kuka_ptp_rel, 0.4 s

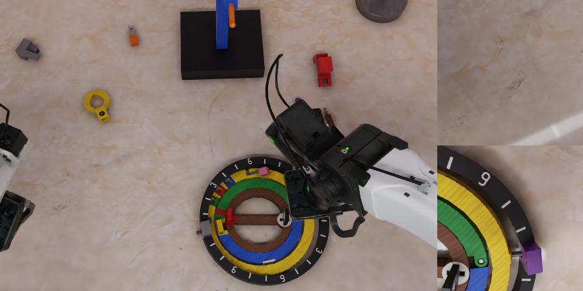R joints 40 88 57 -54 8 31, 225 -149 88, 17 -4 -98, 13 -99 6, 0. L joints 3 52 41 -57 12 26, 200 283 131, 38 -18 -91, -41 -91 1, 31. Camera -6 -1 845, 39 0 -92, 0 -100 0

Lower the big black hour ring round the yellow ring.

R: PTP_REL {A1 -8.53, A2 5.78, A3 -1.44, A4 3.72, A5 -2.89, A6 -8.46}
L: GRIP(29.7)
